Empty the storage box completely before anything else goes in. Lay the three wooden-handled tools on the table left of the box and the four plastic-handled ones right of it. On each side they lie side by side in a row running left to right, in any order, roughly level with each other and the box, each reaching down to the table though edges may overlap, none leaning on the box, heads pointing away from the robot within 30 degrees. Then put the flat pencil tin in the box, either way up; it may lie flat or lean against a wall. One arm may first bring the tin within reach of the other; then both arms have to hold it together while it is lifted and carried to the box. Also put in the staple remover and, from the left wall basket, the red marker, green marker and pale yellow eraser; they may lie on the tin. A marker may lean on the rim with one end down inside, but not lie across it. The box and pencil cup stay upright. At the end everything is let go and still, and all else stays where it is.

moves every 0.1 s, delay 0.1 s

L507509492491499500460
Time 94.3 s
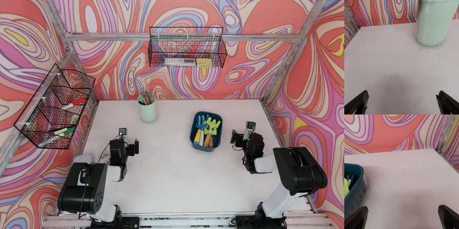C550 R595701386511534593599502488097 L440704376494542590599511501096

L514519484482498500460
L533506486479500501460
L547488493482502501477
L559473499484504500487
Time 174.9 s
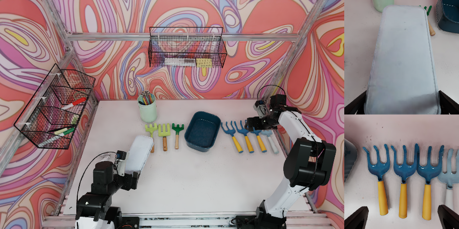C550 R607690387491591540599507507095 L458690328531564570594492466092

R447506485497521499500 L567467515517493482490
R434510480496522499500 L568471513514492481490
R430511479496523498500 L570473512513492480490
R431511478496525497500 L559486512511491483490
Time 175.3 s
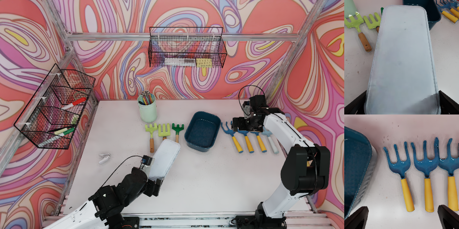C550 R586689384495592540600507496095 L483691323545561566587489451092

R433512476496526496500 L550498513509492486490
R436512476495526495500 L532508517508490488490
R437512480495526494500 L521513519507490490490
R436515482495525493500 L513516518507491493490
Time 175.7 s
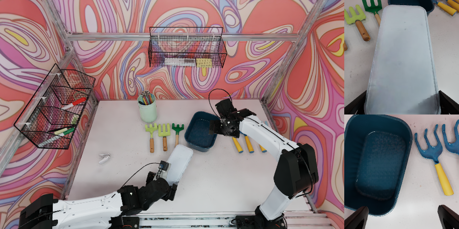C550 R562688377500592538598507484096 L495700322544562565586491451092

R437517481495524492500 L510520516506492496490
R433520486498521494500 L508518515505493499490
R430522493501518497500 L507515515504494500490
R450537491500514495500 L509505516505494499490
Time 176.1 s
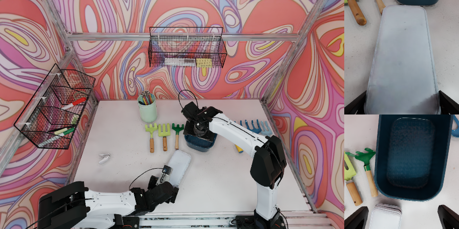C550 R529688373505593537595508468096 L495715323535568564589498454092

R472550488498511492500 L509502515505494499490
R498552486496509489500 L508501513504495500490
R510546489497507489500 L505503510502496502490
R513535493498505490500 L502501508502497502490
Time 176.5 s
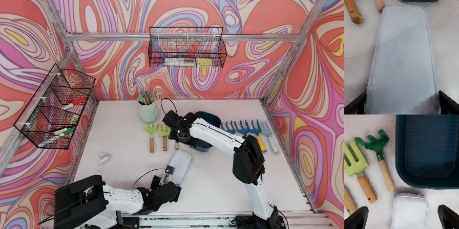C550 R516696370507594535592507462096 L498718325533567566590500455092

R511527496499503491500 L499501506501497502490
R507519499501502493500 L497500505501497502490
R507519499500502493500 L497500505501497502490
R508519498500502492500 L497500505501497502490
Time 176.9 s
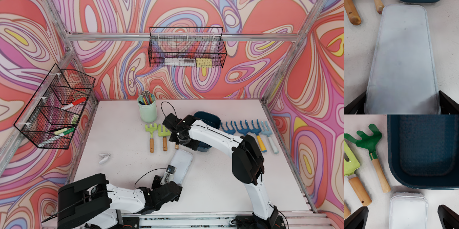C550 R517699369509594534591506460096 L499718326533567567590500456092

R508519498500502492500 L497500505501497502490
R508519497499501492500 L497501504501498502490
R506515498499501494500 L496501503
R504508499499500497500 L496501502
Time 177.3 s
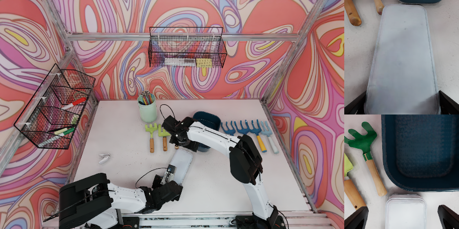C550 R518702369513593534591502459096 L499718326532567567590500456092

L497501502
R501498500 L498500501
R500497500
R500497500
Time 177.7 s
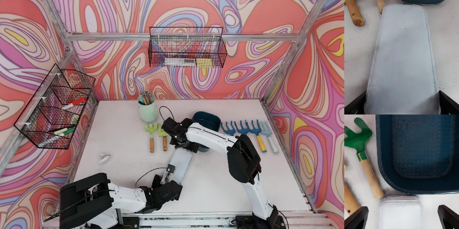C550 R519705369516593533591499458096 L498718327531567568591502458092

R500497500
R500497500
R500498500
R500498500
R500498500
R500498500
R500498500
R500498500
R500498500
R500498500
R500498500
R500498500
R496502498501501502500 L497500495
R492507495502502503500 L495500490
R489512492503502503500 L493500485
R486512490503501504500 L491501483
R485513492503501504500 L492501485
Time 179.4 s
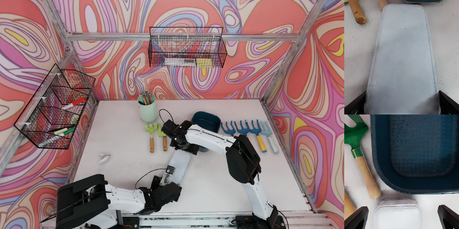C550 R519708367517593533591498459096 L497718325530567568591503458092

R486513494503501504500 L493501488
R491516496503502503500 L495501492
R495520495502503502500 L496501495
R496520491501503500500 L497501497
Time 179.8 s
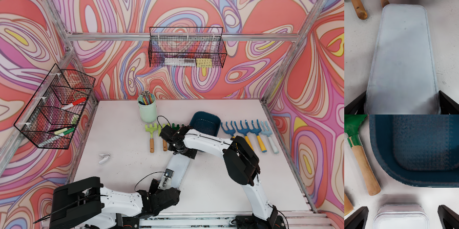C550 R517713364515593533591500459096 L496718322529567568591503458092

R495517489500503500500 L498501498
R492513486 L498501498
R492511484 L498501498
R492510484 L499501498
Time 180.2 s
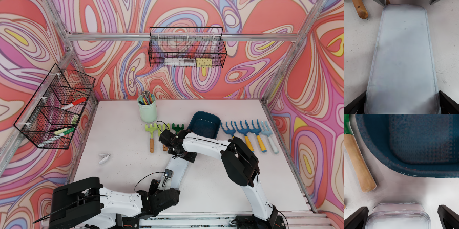C550 R516716361515593533591500458096 L495718321529567568591503458092

R492509482
R492508480
R493508478
R494507479
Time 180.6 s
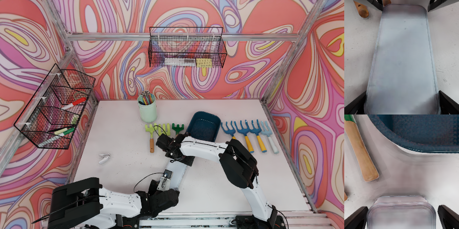C550 R513717357514593535591502458096 L495718321530567568591502458092

R495506481
R496505483499501498500
R496505485
R498505489
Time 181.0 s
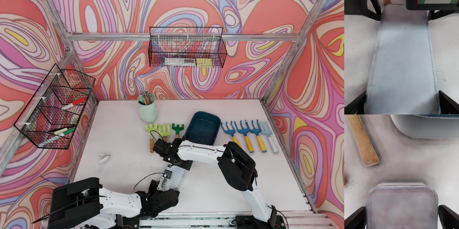C550 R510717352514593534591501459096 L495718321530567568591502458092

R500505493
R502505495
R502504496
R502505496
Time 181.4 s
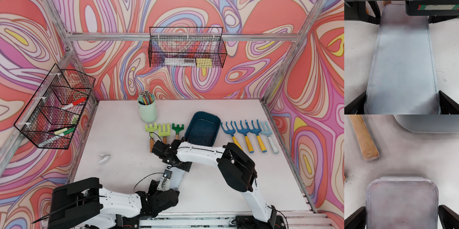C550 R510717351514593534591501459096 L495718321530567568591502458092

R502505496
R501504497
R501504497
R502504498
